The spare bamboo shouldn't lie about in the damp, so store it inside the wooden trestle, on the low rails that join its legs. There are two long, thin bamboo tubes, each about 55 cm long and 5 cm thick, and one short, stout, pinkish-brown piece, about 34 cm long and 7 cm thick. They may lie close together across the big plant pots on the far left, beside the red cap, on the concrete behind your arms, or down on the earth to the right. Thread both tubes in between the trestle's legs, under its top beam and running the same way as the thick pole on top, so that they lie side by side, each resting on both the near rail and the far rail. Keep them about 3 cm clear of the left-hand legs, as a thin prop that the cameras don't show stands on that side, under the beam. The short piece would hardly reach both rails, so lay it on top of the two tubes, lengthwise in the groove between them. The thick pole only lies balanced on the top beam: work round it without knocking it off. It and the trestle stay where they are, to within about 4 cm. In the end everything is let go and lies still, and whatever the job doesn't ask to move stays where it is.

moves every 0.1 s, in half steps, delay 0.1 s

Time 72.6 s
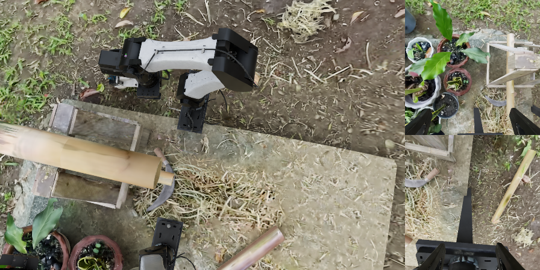C581 R462730316504600501504499600060 L398672192454588510520499598094

R499498486492498503500
R499498486492498503500
R499498488494498504500
R499498490
R498500494
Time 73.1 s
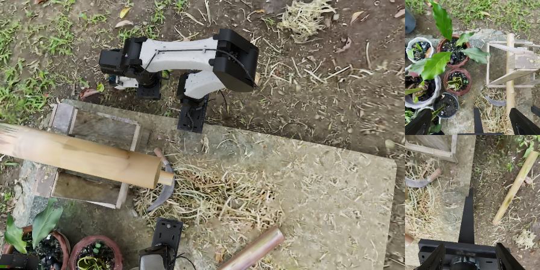C581 R461730315503600499503501600060 L398672192454588510520499598094

hold
hold
hold
hold
R488512525502494504500
R476526548501486508500
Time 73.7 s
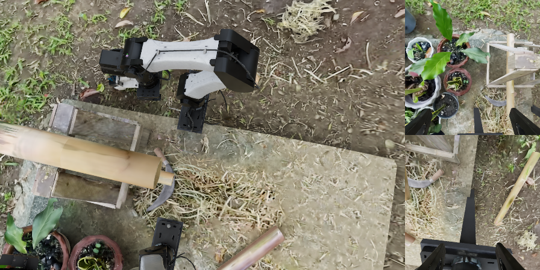C581 R461730315502600498503502600060 L398672192454588510520499598094

R467534566503480510500
R475538572503480508500
R484540575506484506500
R496542580506490504500
R495530564506490504500
